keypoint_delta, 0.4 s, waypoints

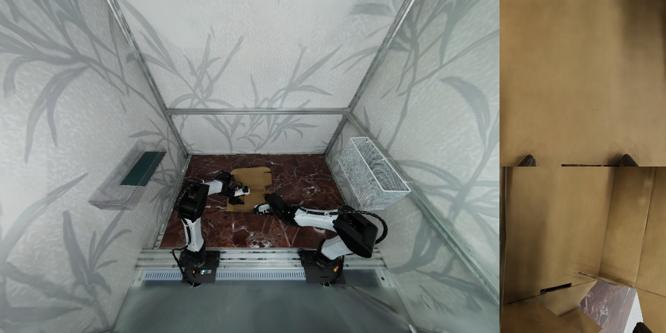R 105 800 409, -26 63 73, -24 -78 58, 56. L -51 862 447, 68 74 1, 1 0 -100, 55. Camera 878, 0 77 64, 100 1 0

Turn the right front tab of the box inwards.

R497509496496509489492505497 L499504498495502498494504498
